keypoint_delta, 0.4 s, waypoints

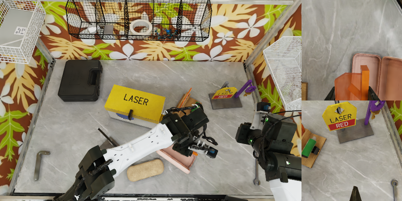R 356 623 215, 14 73 67, 98 -1 -20, 0. L 171 718 157, 43 90 -11, -49 12 -86, 38. Camera 834, 1 89 46, 100 -1 0

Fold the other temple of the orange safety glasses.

R501491500497494507497495508 L514533498442505489441526472
